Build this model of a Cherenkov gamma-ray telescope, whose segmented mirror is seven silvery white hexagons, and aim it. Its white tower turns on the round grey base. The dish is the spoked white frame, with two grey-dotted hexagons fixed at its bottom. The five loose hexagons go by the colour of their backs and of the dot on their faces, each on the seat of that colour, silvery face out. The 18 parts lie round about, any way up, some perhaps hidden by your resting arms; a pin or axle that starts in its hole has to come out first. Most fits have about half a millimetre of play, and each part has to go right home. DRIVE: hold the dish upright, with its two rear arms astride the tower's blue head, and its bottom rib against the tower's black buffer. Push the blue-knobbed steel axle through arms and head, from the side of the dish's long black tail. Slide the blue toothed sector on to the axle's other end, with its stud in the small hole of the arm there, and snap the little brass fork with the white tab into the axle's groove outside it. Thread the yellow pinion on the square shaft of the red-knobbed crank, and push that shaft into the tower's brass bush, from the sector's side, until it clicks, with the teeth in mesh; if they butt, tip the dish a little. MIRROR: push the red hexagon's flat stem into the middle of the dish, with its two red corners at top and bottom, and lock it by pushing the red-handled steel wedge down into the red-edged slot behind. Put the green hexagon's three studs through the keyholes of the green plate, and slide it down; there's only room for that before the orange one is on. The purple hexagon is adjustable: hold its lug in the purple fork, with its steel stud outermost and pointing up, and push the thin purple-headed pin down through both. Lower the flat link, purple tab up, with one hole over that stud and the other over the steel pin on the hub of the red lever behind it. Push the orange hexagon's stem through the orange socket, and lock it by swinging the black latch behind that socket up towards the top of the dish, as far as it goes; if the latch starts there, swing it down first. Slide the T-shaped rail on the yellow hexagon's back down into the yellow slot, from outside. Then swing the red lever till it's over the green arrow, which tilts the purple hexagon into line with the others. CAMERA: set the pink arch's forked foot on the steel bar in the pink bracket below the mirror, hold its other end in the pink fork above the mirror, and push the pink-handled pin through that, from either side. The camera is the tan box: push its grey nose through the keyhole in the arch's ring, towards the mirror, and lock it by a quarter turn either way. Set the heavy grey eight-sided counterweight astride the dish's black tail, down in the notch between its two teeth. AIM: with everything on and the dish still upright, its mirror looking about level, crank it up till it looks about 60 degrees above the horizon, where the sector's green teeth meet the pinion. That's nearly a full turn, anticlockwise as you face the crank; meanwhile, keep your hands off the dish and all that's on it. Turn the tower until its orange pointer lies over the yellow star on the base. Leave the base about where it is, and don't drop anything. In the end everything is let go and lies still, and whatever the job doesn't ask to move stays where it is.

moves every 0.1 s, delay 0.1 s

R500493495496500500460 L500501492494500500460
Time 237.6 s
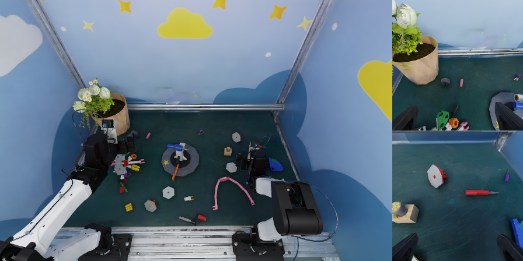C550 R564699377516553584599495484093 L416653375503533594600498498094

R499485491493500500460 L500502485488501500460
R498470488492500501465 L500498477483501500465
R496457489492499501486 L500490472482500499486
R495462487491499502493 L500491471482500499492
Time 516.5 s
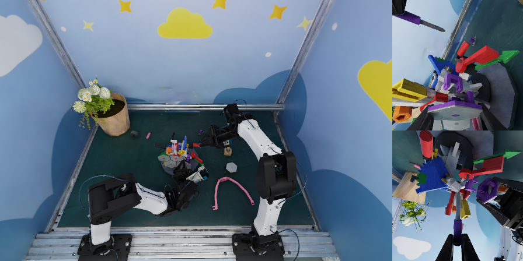C550 R498667371418557498516520403008 L483691360506517598547586483054

R471495486480500507493
R478501490483499505493
R486504495488499504493
R492506497490500502493
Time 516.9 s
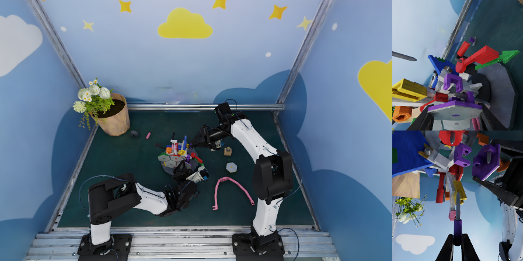C550 R489662367414550490515507401008 L483691360506517598547586483054

R495508497492500502493
R495508497493499501493
R495508497494499501493
R495508497494499501493
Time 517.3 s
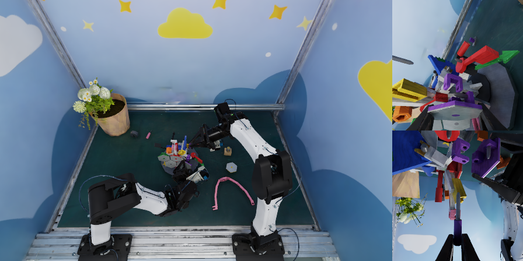C550 R489662367414550490515505401008 L483691360506517598547586483054

R496508497494499501493
R498505498496499501493
R499503498
R500501498
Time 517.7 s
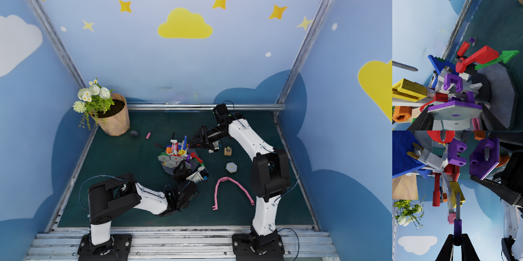C550 R488664367413548487515501401008 L483691360506517598547586483054

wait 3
L501499502501499500490
L501499503
L502499505
L503499507
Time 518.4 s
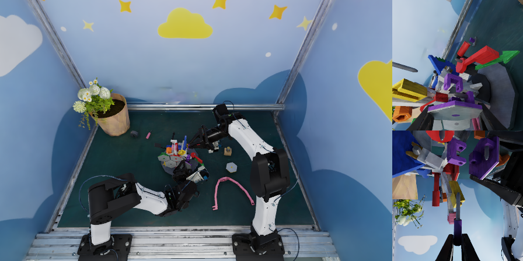C550 R488664367413548487516501401008 L483691360506517598548586483054

L503500506
L503501504
L503503502
L503504501
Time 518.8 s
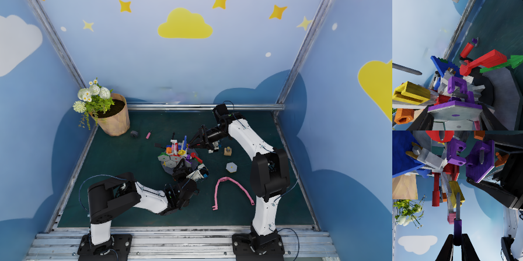C550 R488664367413548487516501401008 L483689361505516599549586484054

L503504501
L503504501
L503504501
L502505501
L501505500
L500503500
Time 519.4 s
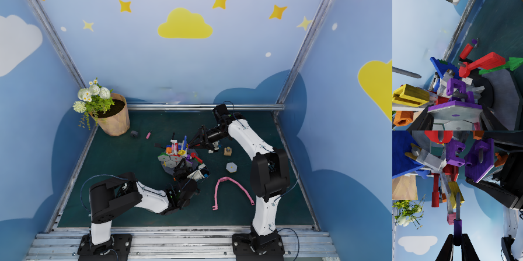C550 R488664366413548487516501401008 L484690362505516599548586484054

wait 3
L501501501
L501501503
L501501504
L501500505
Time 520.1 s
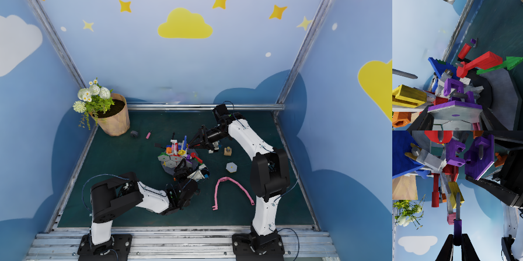C550 R488664366413548487516501401008 L484691362505516599548586484053

L501499503
L501498502
hold
L500500501
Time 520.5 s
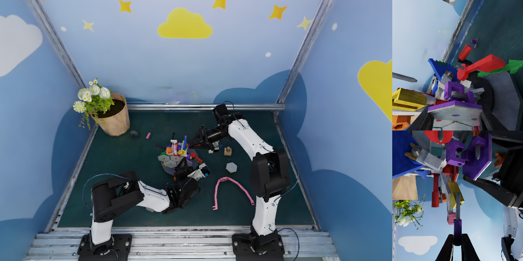C550 R488664366413548487516501401008 L484690363505516599548586484053

L500501501
L500503502
L500503502
L500502502
hold
L500499501
hold
L500500501
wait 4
L501500502
L502500504
R496502499500499499493 L502500505
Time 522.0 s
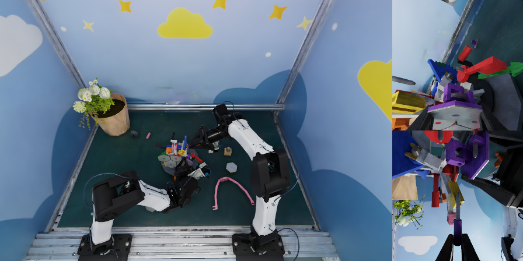C550 R488664366413548487516501401008 L485690364505515599548586484053

R494504498501497498493 L501501504
R494504499501497498493 L501501502
R495506502
R497508506
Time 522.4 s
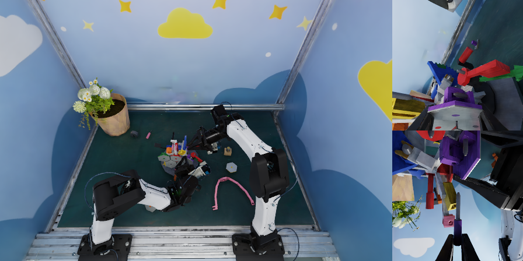C550 R486665365414549484518500402008 L485690365505516599548586484053

R498509507
R498511507
R498514505
R498515505
R498514505
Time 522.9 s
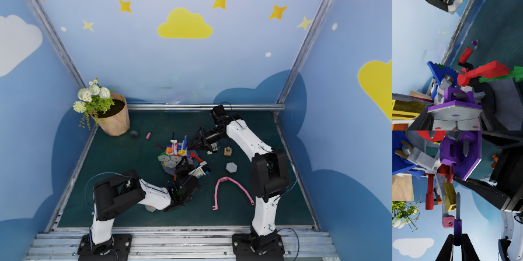C550 R486665365414549485518501402008 L485690365505515599548586484053

R498510505
R499509506
R499510505
R499509505
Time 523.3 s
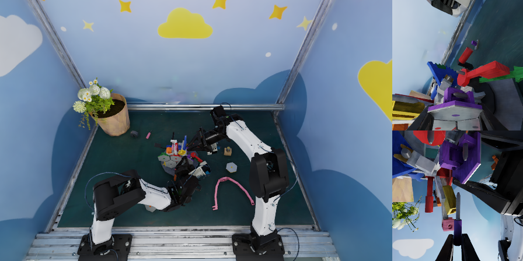C550 R486666365414549485518501402008 L485690365505516599548586484053

R499509504
R499506503
R500502502
hold
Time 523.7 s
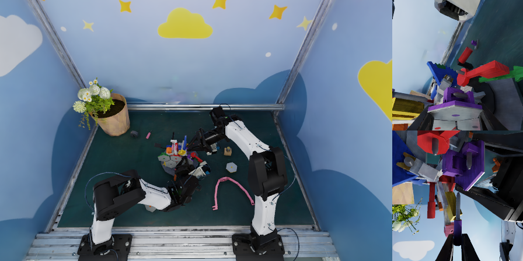C550 R486668366415550484518500402008 L485690365505516599548586484053

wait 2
R500503501500499500493
R500506502500497500493
R500505502
R500502502
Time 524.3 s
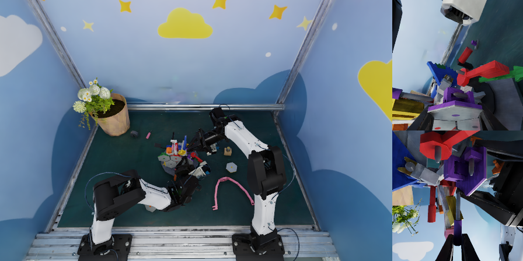C550 R486671366415550483520501402008 L485690365505516599548586484053

R500498501
R500497501
R500500500
hold
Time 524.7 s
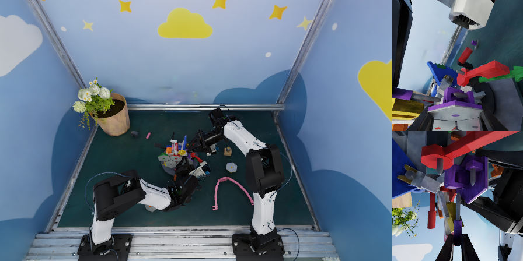C550 R486672366415550482521501402008 L485690365505516599548586484053

hold
hold
hold
hold
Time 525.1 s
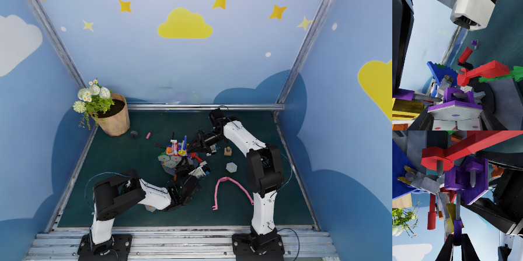C550 R486673366415550482521501402008 L485690365505516599548586484053

R500498499
R500498499
R500497499
R500497499
R500497500
R500497500
R499497500
R499498500
R500501501500502500493
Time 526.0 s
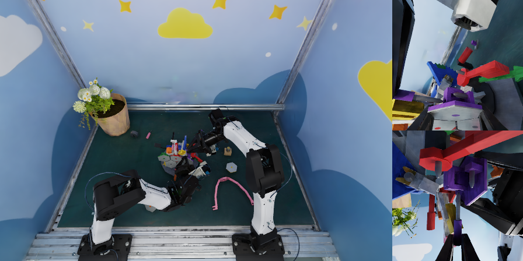C550 R486673366415550482521501402008 L485690365505516599548586484053

R501504502500504501493
R501504501500504501493
R501500501
R500496501
R500497500
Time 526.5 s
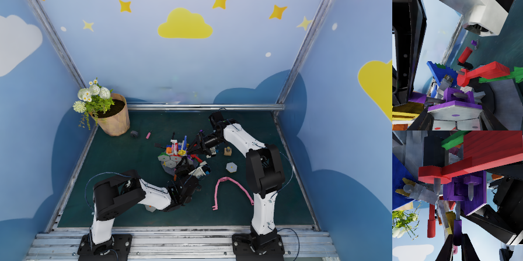C550 R486676366415549483519500402008 L485690365505516599548586484053

R501498500
R501498500
R500499499
R500498499
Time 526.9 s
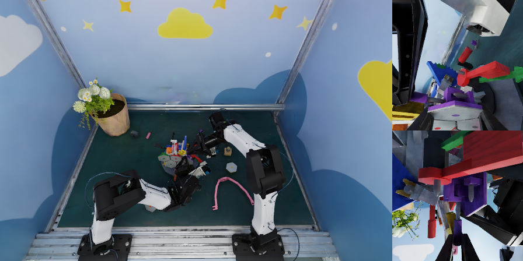C550 R486676366414549484519500402008 L485690365505516599548586484053

R500498499
R501496500
R501496500
R500495500
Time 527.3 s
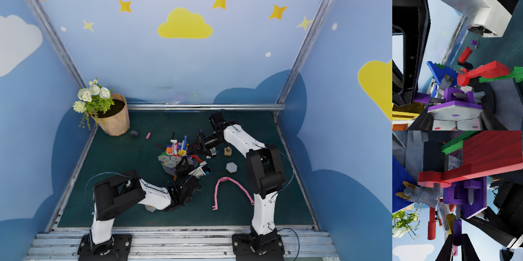C550 R486677366414549484519500402008 L485690365505516599548586484053

R500496499
R500496500
R501496500
R501497500
R500498500
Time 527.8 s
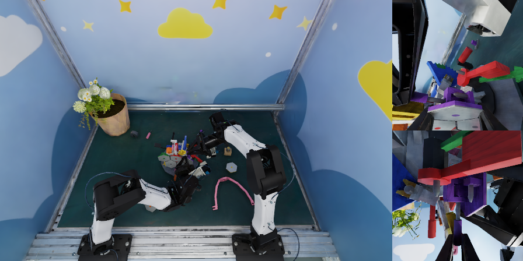C550 R486676366414549484518501402008 L485690365505516599548586484053

hold
hold
hold
R500504501500501500493
R500507501501503501493
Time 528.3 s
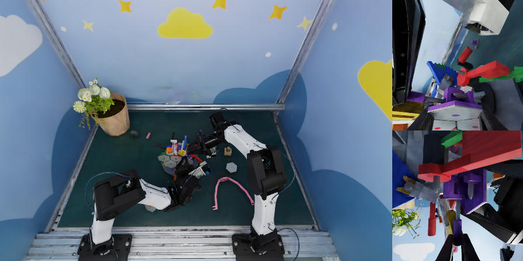C550 R486676366414549485518501402008 L485690365505516599548586484053

R500510501
R500510502
R499510503
R499511502
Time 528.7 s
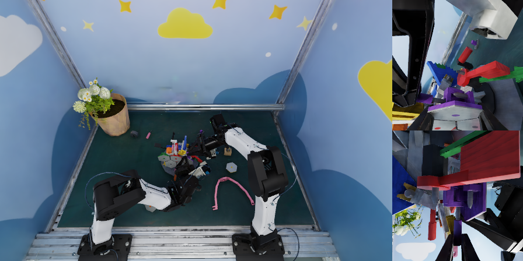C550 R486678366413548487516502401008 L485690365505516599548586484053

R500510502
R500511501
R500513501
R500513500499500499493
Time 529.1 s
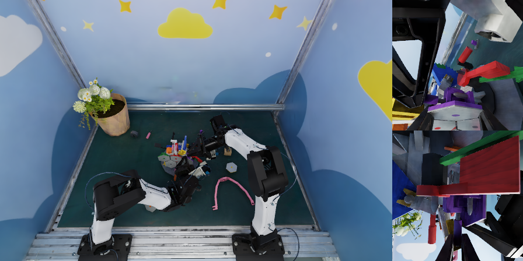C550 R486680366413548488515502401008 L485690365505516599548586484053

R500510501
R500509501
R500508500
R500509501
R500509501
R500508501
R500508501
R500508501
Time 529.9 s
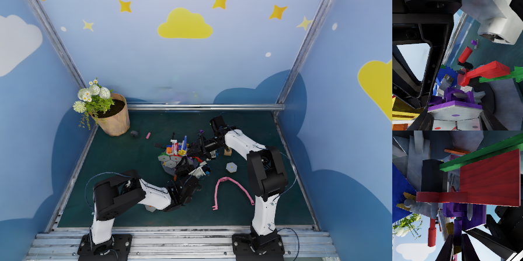C550 R486681366413548488515502401008 L485690365505516599548586484053

R500505500
R500503500
R500502500
R501502501
R501502501
R500502500
R500502500
R500502500
R501502501
R501502500
R500502500
R500502500500500499514
R501501500500500499505
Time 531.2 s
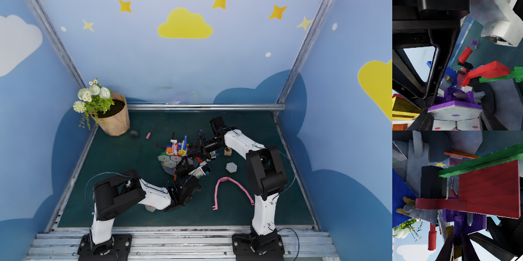C550 R486682366413548487515502401009 L485690365505516599548586484053

hold
R500496498
R502492497
R505490497500498502500
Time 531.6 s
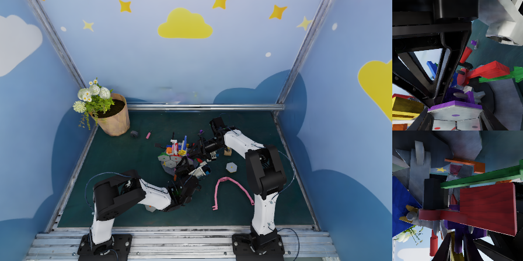C550 R486684367414550488514500401013 L485691365505516599548586484053

R511487497
R515484497500498502500
R519478501501499503500
R522472507502499504500
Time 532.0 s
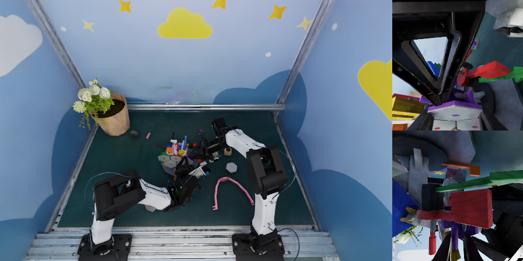C550 R491684366415551486515498401013 L485691365505516599548586484053

R515474506503499504500 L499500500500499500514
R507479502502498504500 L499500500500499500509
R500488497501498504500 L499500500500499500508
R497489497501498504500
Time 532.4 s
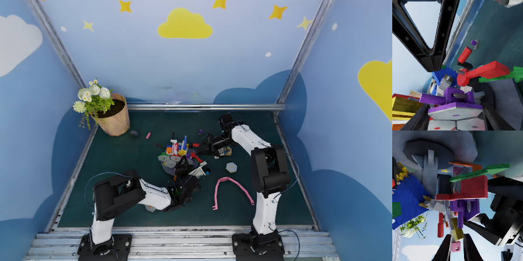C550 R496680368415551488514500401013 L485691365505516599548586484063

R497488499501498504500
R497488499501498504500
R497489500501499504500
R498492500501499503500
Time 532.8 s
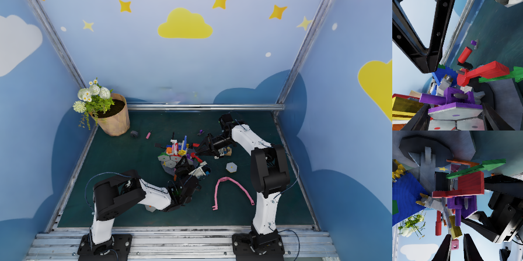C550 R495678368414549487515500401013 L485691365505516599548586484063

R499496500
R499497501 L499500497
R500498501 L499500493
L499498485
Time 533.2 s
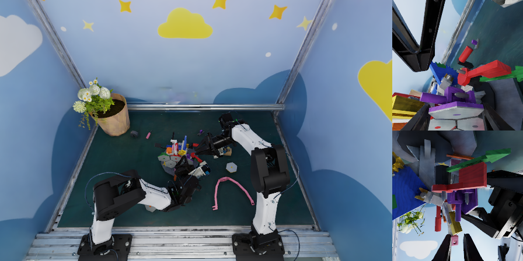C550 R495677368413548487516501401013 L485691365504516599548586484063

L499496478
R505501504507498499525 L499496480
R510501508515495498525 L497494488
R514504515526491497514 L491496486497501499516
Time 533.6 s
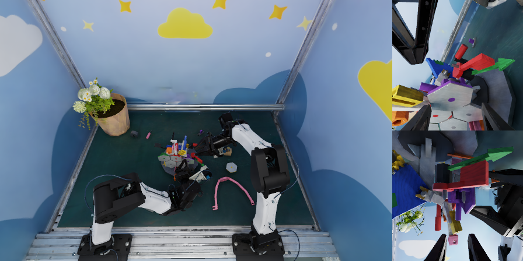C550 R495677368413548487517504402030 L486691360504516599547587484063

R517509522534489495500 L486500478493502499516
R519515528541487492500 L473507459482505499509
R518520532546485490500 L464514446472508498500
R517521535549483489500 L451518435462505498500
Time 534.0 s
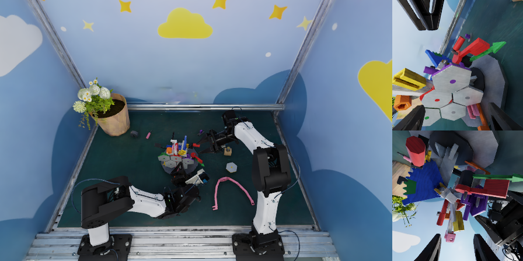C550 R499677373415553493528532410037 L481691353507524597548584475078

R516520538551482488500 L441523430454501499500
R516520540551482487500 L439525431452493501500
R515519541551482486500 L437524432451486504500
R515519542551482485500 L442519437455479506500
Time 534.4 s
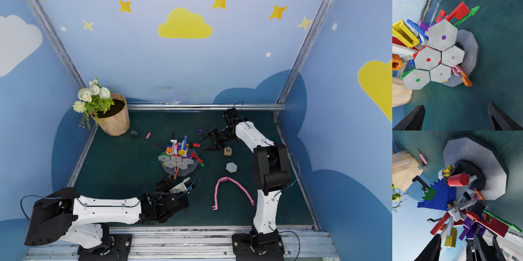C550 R502682381420561504546564438037 L469691335512556582553566447078

R515519542551482484500 L444514441459475508500
R515521542550482482500 L448513449465474510500
R515523541549483480500 L452512455471475511500
R515524541548483479500 L460513464477479512500
